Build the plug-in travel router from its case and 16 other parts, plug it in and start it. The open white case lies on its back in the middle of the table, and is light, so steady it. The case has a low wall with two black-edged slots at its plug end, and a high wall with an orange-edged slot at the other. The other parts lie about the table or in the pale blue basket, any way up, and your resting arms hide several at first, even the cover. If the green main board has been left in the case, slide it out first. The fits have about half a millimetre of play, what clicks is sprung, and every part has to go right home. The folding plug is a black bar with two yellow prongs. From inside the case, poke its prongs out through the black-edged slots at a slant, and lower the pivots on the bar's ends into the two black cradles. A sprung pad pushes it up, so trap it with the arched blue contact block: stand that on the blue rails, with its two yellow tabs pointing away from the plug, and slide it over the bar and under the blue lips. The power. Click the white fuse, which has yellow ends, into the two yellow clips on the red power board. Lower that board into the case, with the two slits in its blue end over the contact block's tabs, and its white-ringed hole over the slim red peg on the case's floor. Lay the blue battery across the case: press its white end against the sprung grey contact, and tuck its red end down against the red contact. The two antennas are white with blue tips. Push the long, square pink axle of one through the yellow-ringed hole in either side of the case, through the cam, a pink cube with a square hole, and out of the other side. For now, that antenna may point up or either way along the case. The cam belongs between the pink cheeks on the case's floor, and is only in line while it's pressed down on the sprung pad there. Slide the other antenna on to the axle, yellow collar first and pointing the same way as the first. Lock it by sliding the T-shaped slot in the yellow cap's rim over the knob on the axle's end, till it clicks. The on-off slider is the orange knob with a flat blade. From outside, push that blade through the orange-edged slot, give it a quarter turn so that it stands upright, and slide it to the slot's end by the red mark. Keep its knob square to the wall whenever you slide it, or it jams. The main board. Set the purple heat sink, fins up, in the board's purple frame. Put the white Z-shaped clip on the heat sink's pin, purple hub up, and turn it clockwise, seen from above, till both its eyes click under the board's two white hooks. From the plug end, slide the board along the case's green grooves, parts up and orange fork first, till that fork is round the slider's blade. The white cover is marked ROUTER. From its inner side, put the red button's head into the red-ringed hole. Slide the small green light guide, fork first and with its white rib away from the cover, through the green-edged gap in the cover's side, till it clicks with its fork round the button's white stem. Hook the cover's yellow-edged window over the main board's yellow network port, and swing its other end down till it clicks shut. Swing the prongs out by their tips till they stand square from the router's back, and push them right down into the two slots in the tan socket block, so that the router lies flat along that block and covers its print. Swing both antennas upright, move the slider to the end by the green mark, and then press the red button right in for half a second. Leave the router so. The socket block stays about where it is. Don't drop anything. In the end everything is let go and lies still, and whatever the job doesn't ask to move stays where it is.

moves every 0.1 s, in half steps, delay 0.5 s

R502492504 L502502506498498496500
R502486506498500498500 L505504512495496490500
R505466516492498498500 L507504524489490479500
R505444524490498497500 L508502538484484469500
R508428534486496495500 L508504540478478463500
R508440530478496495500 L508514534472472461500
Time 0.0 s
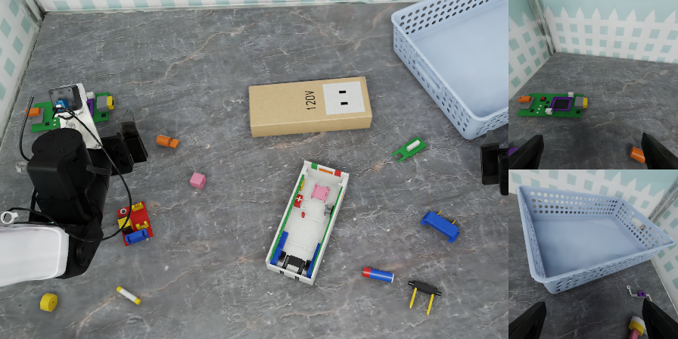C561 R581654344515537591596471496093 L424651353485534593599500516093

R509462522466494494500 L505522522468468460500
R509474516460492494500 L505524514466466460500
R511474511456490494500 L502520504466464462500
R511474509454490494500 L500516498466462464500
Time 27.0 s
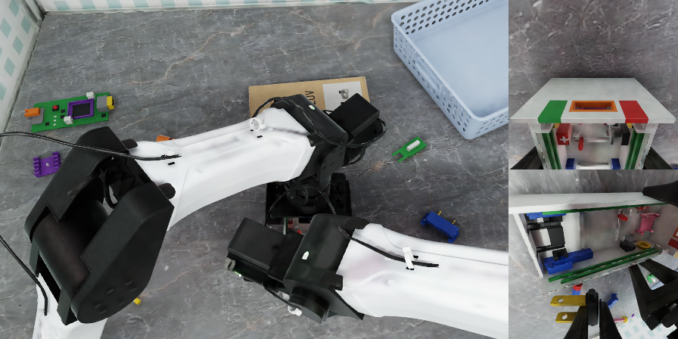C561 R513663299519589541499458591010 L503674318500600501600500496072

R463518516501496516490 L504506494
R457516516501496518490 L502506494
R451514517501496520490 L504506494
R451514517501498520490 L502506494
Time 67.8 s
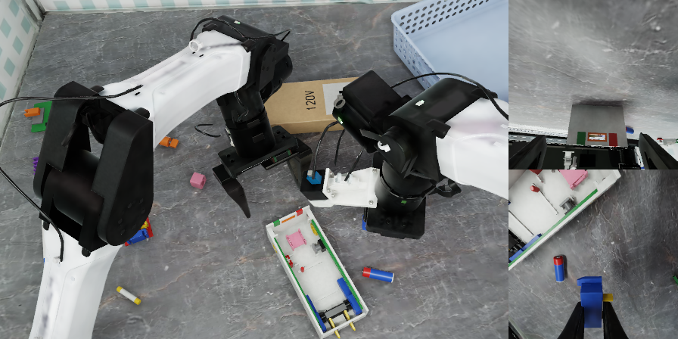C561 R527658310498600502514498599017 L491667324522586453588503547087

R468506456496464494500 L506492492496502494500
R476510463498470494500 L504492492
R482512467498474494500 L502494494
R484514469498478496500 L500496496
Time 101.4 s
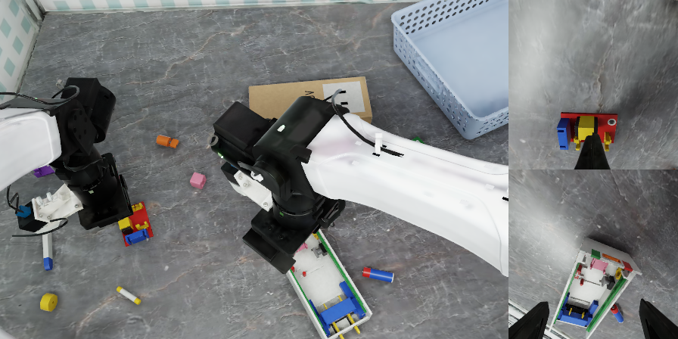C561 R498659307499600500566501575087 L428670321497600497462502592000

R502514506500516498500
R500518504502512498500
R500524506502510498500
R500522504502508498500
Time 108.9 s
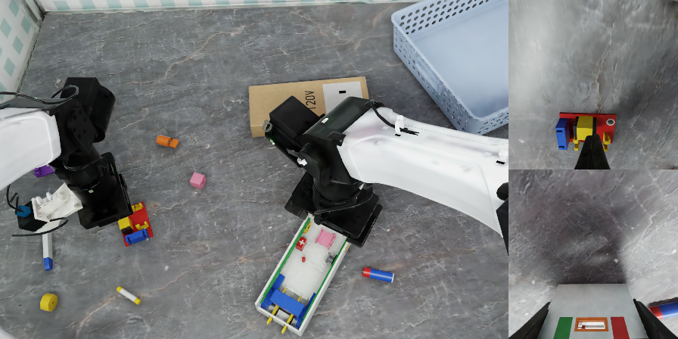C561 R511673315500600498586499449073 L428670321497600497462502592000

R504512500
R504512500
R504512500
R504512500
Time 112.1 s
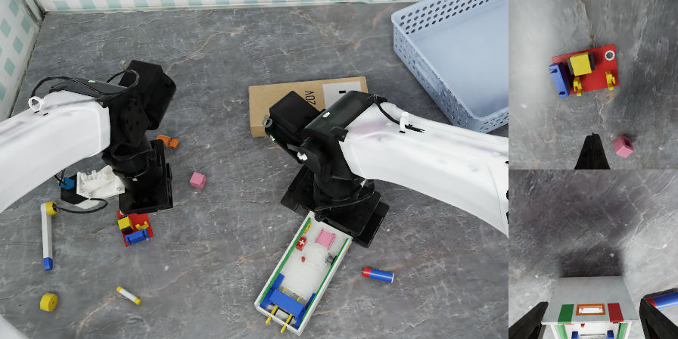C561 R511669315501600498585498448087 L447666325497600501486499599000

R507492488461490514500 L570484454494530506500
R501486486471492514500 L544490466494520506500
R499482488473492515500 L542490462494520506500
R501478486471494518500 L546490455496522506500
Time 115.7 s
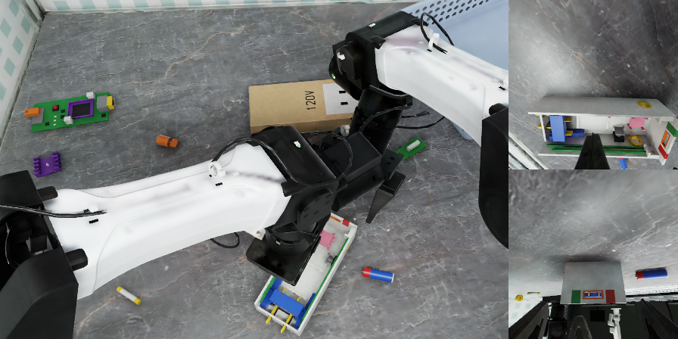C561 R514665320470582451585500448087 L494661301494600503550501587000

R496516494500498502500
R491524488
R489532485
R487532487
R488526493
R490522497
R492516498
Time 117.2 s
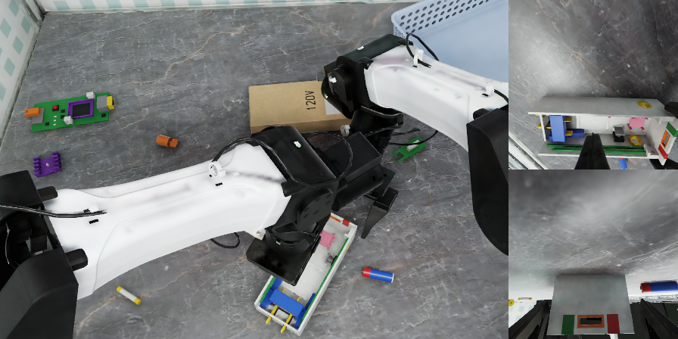C561 R512671316471581449587500450087 L494661301494600503549501587000

R498504500
hold
R498498502
hold
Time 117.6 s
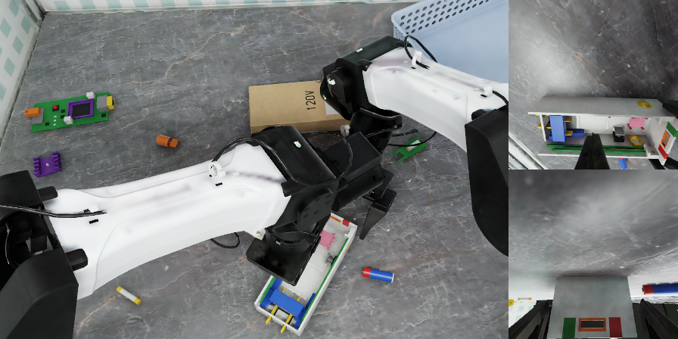C561 R512671316470581449587500450087 L494661301494600503549501587000

hold
R500494500
R498494500
R498494500
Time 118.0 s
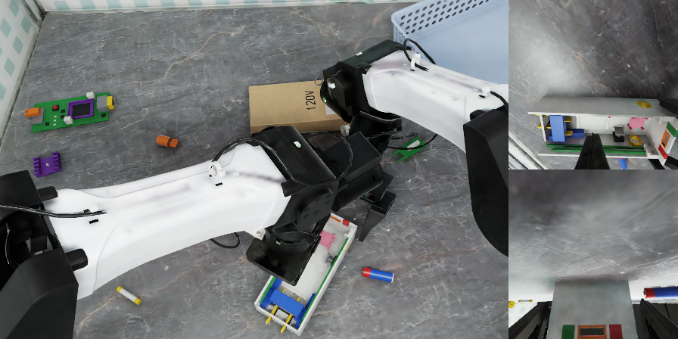C561 R512672316470581449586500449087 L494661301494600503549501587000

R500494500500500500491
R500494502500500500491
R500496502500500500482
R500496502500500500482
R500496502500500500482
R500496502500500500482
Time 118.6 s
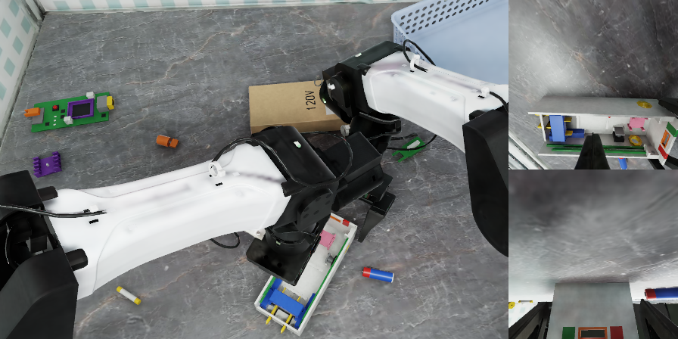C561 R511673316470581449586500449085 L494661301494600503549501587000

R500496502500500500491
R500496502500500500491
R500498500500500500491
hold
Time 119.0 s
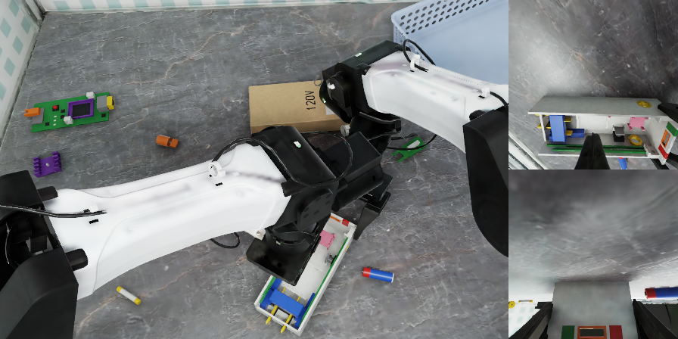C561 R511672316470581449586500449072 L494661301494600503549501587000

R502502498
R502504498
R502506498
R502510498
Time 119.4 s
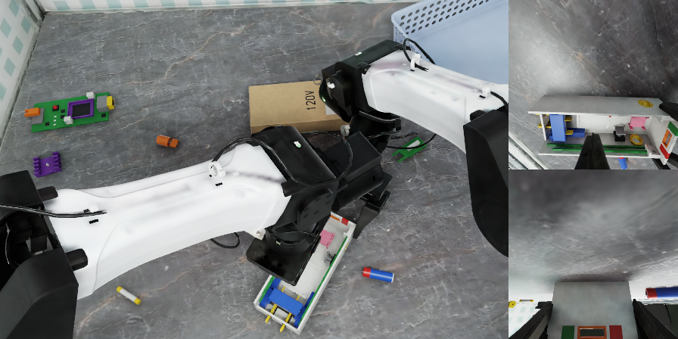C561 R511672316470581450586501449072 L494661301494600503549501587000

R502510498
R502508498
R502508498
R502508498
R502508498
R502508498
R502508498
R502508498
R502508498
R502508498
R502506500
R502506500
R502506500
R500506500
R500506500
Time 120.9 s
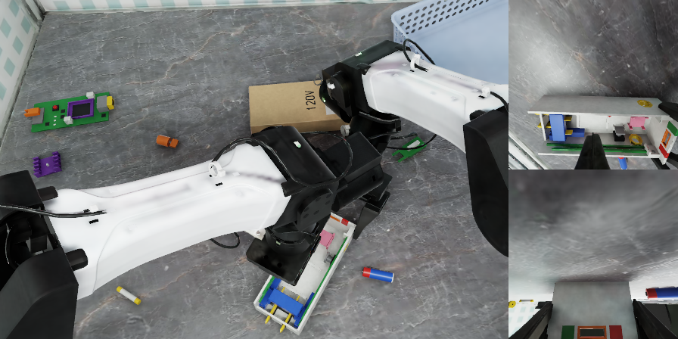C561 R511672316470581449586501449072 L494661301494600503549501587000

R500506500
R502506500
R502506500
R502506500
R500506500
R502506500
R502506500 L500500500500500500540
R502506500 L500500500500500500540
R502506500 L500500500500500500525
R502504500
R502506500
R502506500
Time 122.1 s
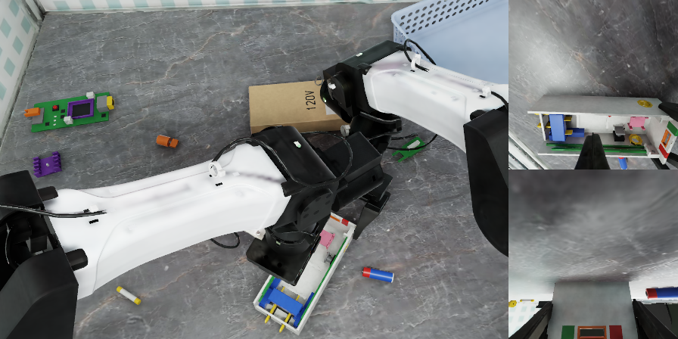C561 R511672316469580449586501449072 L494661301494600503549501587007

R502506500
R502506500
R502506500
R502504500
R502506500
R502506500
R502506500
R502504500
R502506500
R502506500
R502506500
R502504500
R502506500
R502506500
R502506500
R502506500
R500506500
R502506500 L500490500
R502506500 L502480500
R502506500 L494458508
R502504500 L487440515500498500500
R502504500 L466438530502498502500
R502504500 L446442545
R502504500 L436448547504500504500
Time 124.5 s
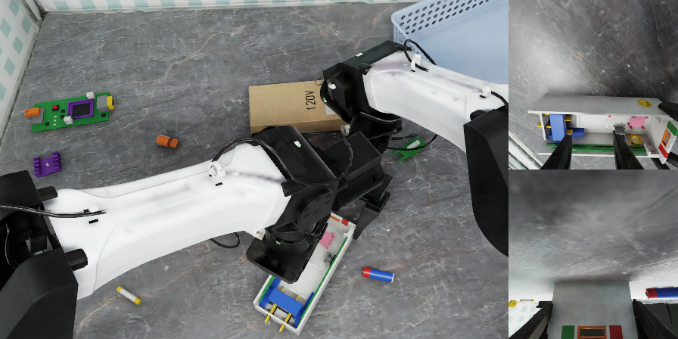C561 R511672316469580449586501449072 L494661301494600503549501587039

R502504500 L431448550506502504500
R502504500 L430448548508506504500
R502506500 L427448552510506503500
R502506500 L444456539508506504500
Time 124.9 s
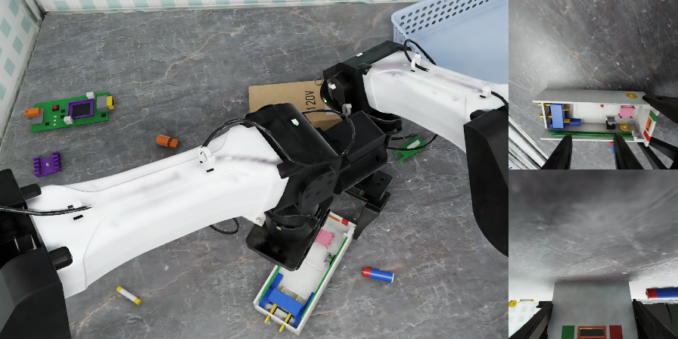C561 R511672316469580449586501449072 L494654304494600503549500587039

R502504500 L442456537508508504540
R502506500 L436456535508508506540
R502506500 L422452542510506505534
R502504500 L436456533510504503514
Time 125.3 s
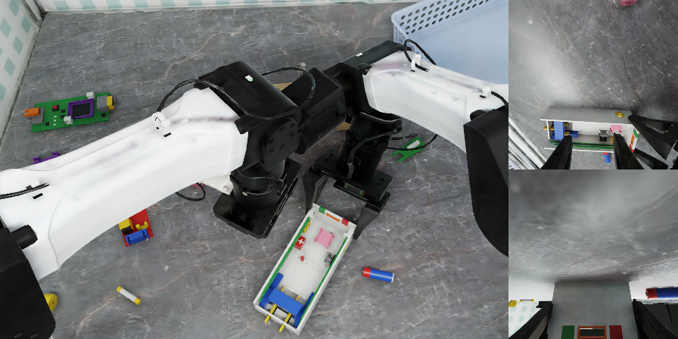C561 R511672316469580449586501449072 L484649312492600503547501588039

R502504500 L435454529510506505507
R502504500 L431456528508506506500
R502504500 L420452530508506508500
R502506500 L431458526508504506500
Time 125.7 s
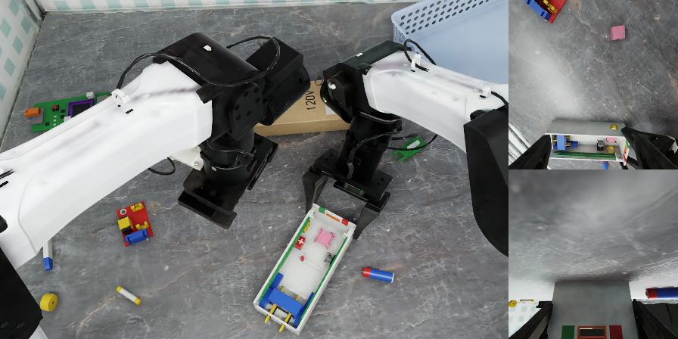C561 R511672316469580449586501449072 L475645318489599505548501588082

R502506500 L431456520508506508500
R500504500 L433458514508508508500
R502504500 L431458514508506508500
R502506500 L431458514508504506500
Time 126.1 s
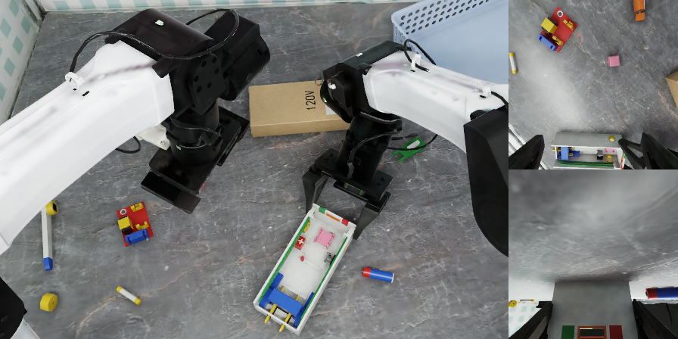C561 R511672316469580449586501449072 L465641323487599507548500588092

R502504500 L450464511508506506500
R502504500 L460470506508506506500
R502506500 L466472504506506504500
R502506500 L464472504506502504500
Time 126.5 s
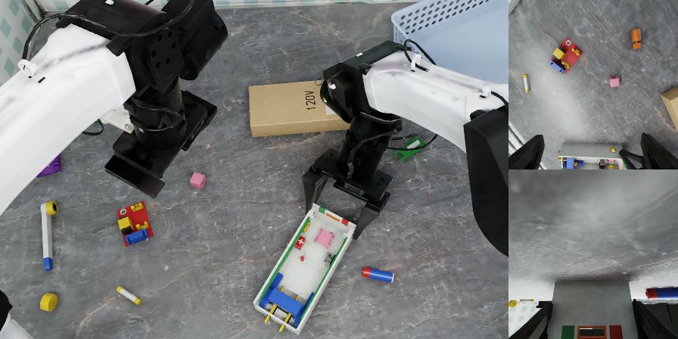C561 R511672316469580449586501449072 L455637326484598508548501588092

R502504500 L466472504508502504500
R502504500 L470474504508502504500
R502504500 L472474503508502504500
R502504500 L472476503508502504500
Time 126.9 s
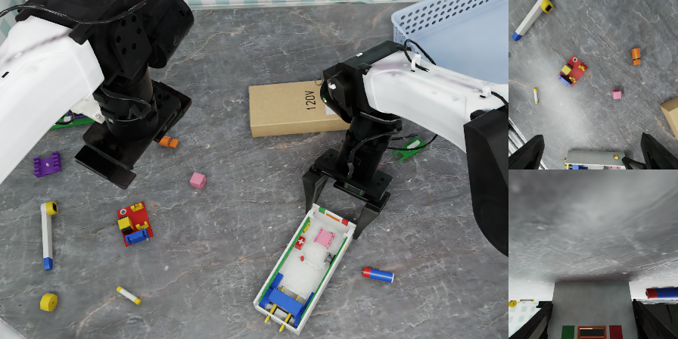C561 R511672316469580449586501449072 L448634327482598508549502587092

R502504500 L472476503508502504500
R502506500 L478476503508502502500
R502506500 L482478503508500502500
R502504500 L486480503508500502500
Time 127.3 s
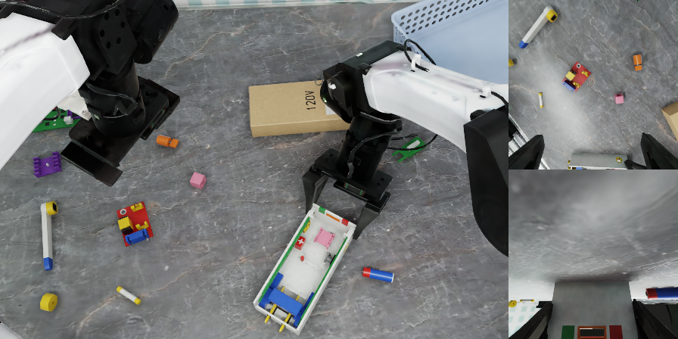C561 R511672316469580449586501449072 L445633328481598508550503587092

R502504500 L490480505508500502500
R502506500 L490480505510500501500
R502504500 L490482505510500501500
R502504500 L490484503508500502500
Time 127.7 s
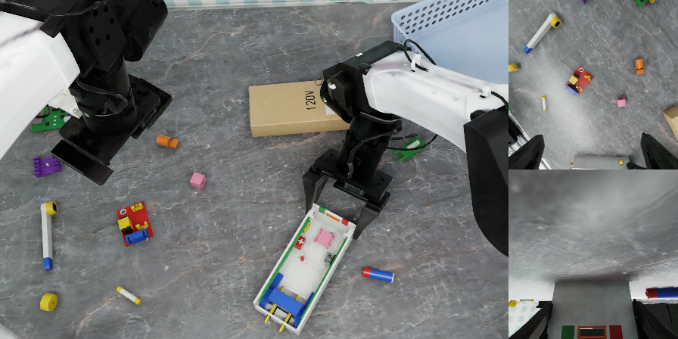C561 R511672316469580449586501449072 L442632328480598508550503587092

R502504500 L492490504
R502504500 L496498504
R502504500 L500502504
R502504500 L502502504
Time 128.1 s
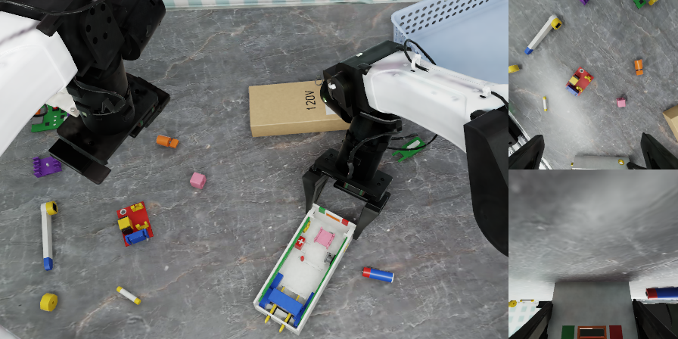C561 R511672316469580449586501449072 L442631328480598509550503586092

R502506500 L502502504
R502504500 L502502504
R502506500 L502502502
R502504500
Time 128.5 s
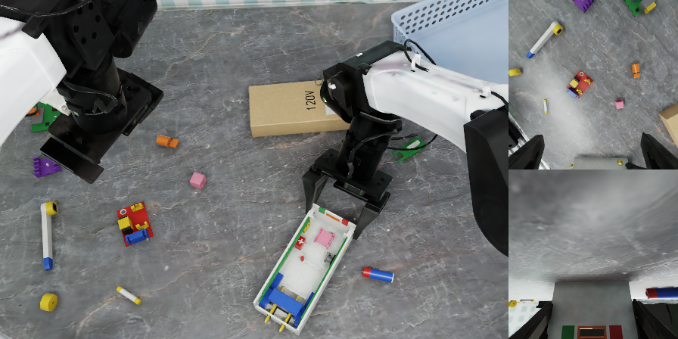C561 R511672316469580449586501449072 L441629328479597511550501587092

R502504500
R502506500
R502506500
R502504500 L500506500498506500491
R502504500 L498508500496512500491
R502504500 L496516500492524500482
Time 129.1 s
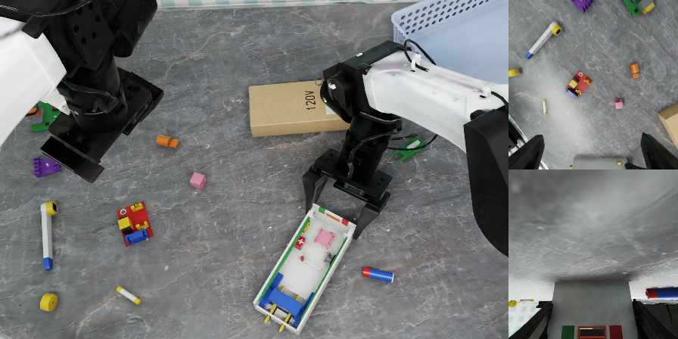C561 R511672316469580449586501449072 L441629328479597512550500587092

R502506500 L492524498490536503482
R502504500 L492532496486546503482
R502504500 L492534494486552501482
R502504500 L494530496488554499482
R502504500 L494528496488556497482
R502504500 L498526496490558497483
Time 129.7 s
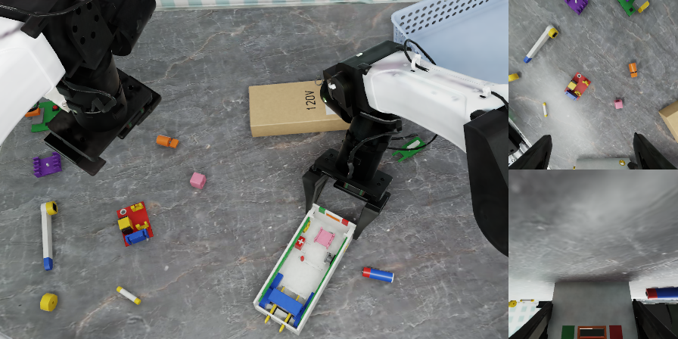C561 R511672316469580449586501449072 L440629329479597513556501583073

R502504500 L498526496490558495489
R502504500 L498528496490558495500
R502506500 L498528496490558495500
R502506500 L500528496490560495500
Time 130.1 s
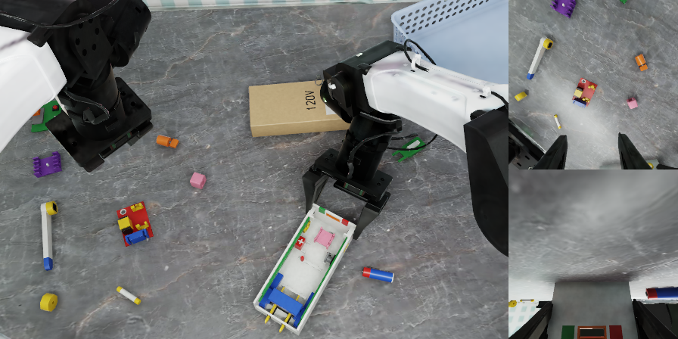C561 R511672316469580449586501449072 L438635329479597510573509568045

R502504500 L500528496492560494500
R502504500 L500526496492560492500
R502506500 L500526496492560492500
R502504500 L500526496494560492500
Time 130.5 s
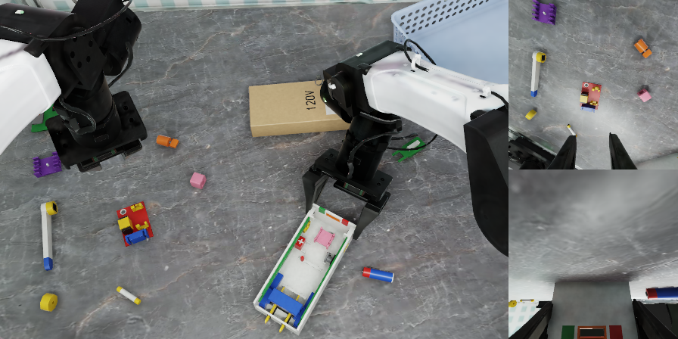C561 R511672316469580449586501449072 L436639328482598509588512545031

R502506500 L502528494494560492500
R502504500 L502526492494560492500
R502504500 L502526494493558490500
R502506500 L502526494495558490500
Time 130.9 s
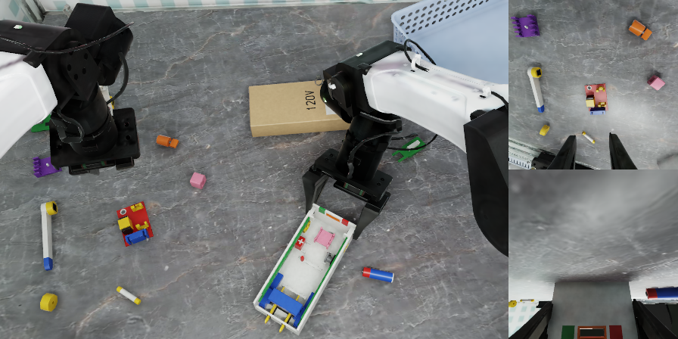C561 R511672316469580449586501449072 L434643327484598508597514518031

R502506500 L502526494495558490500
R502504500 L502526492495560490500
R502504500 L502526494497560490500
R502506500 L502526492497560488500
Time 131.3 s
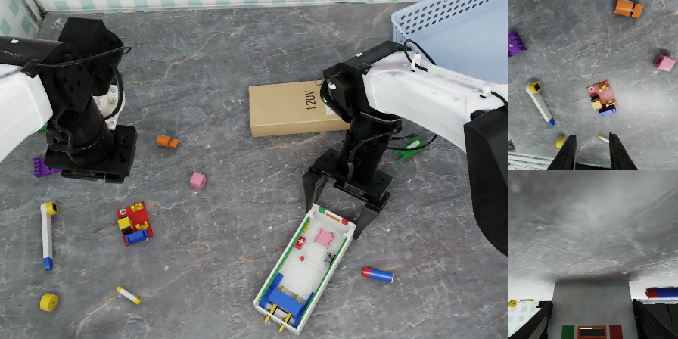C561 R511672316469580449586501449072 L433648326487599506599514490031

R502504500 L504526492497560488500
R502504500 L506524494497560488500
R502504500 L506526492497560488500
R502504500 L505526490497560486500
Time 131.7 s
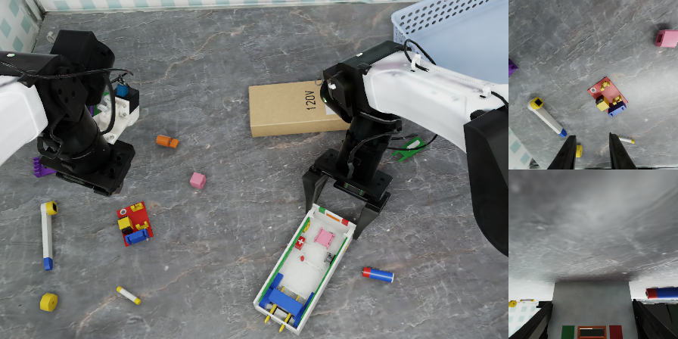C561 R511672316469580449586501449072 L431652325489599505592512464031

R502504500 L505528488497560486500
R502504500 L505526488499560486500
R502504500 L507526488499560486500
R502504500 L509526489501550486500
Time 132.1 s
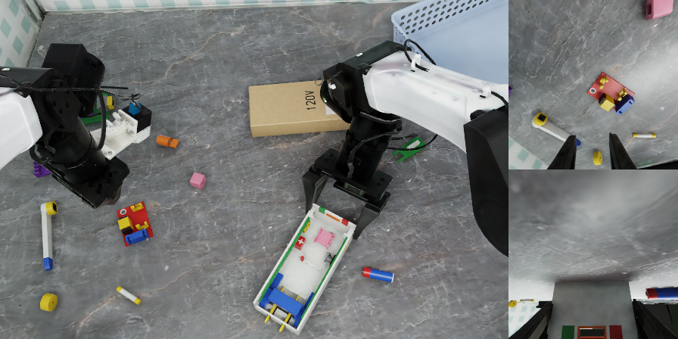C561 R511672316469580449586501449072 L429656323493600504579509439031

R502506500 L514526493501538488500
R502504500 L514524495501528488500
R502504500 L516518497501520488500
R502504500 L514520497501512488500
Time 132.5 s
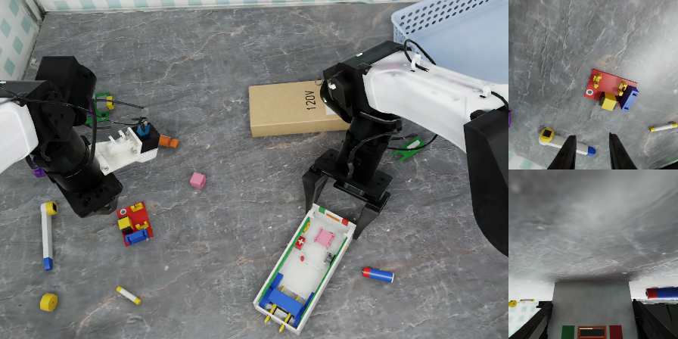C561 R511672316469580449586501449072 L427660322496600503560505420031

R502504500 L516524495499508490500
R502504500 L516526493499504490500
R502504500 L516526495497502490500
R502506500 L516520495497502490500
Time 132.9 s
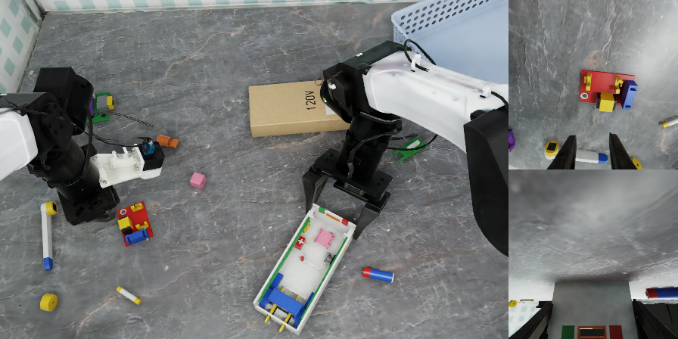C561 R511672316469580449586501449072 L426664321498600503544504410031

R502504500 L516516495497502490500
R502504500 L516516491495502490500
R502504500 L515516489493500490500
R502506500 L515516489493500490500
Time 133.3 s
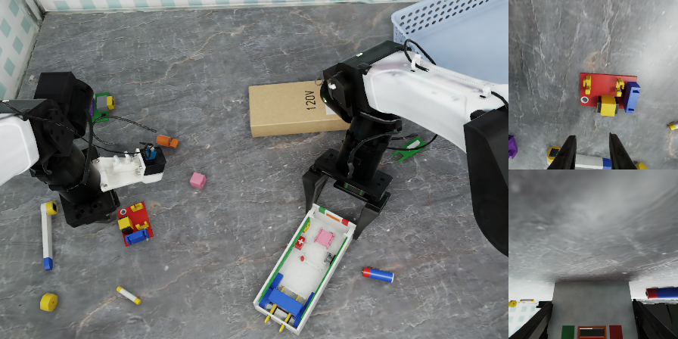C561 R511672316469580449586501449072 L426666321498600505540505409031

R502504500 L515516487493500490500
R502504500 L513514489495500490500
R502504500 L510508493498500492500
R502504500 L506502500
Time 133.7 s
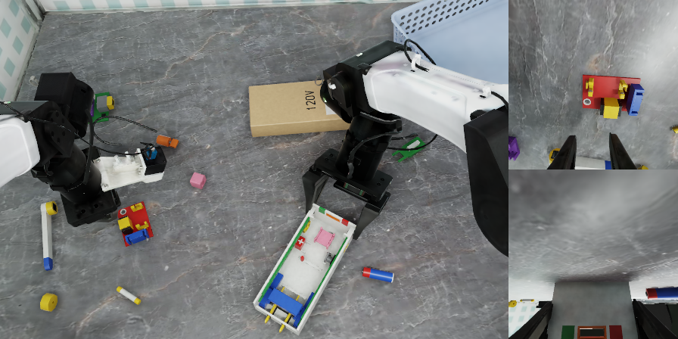C561 R511672316469580449586501449072 L426666322498600506540506409031

R502506500
R502506500
R502504500
R502504500
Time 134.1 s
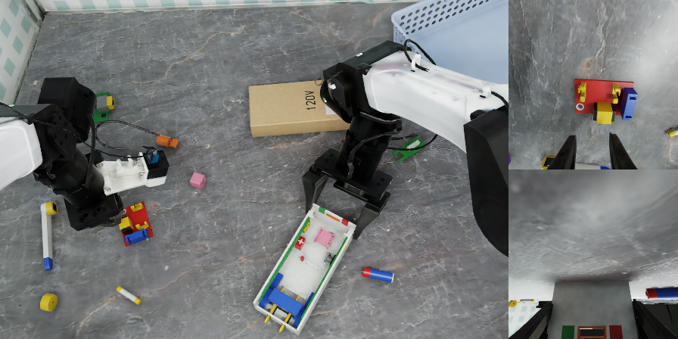C561 R511672316469580449586501449072 L428668320501600504540503408031

R502504500
R502504500
R502504500
R500504500
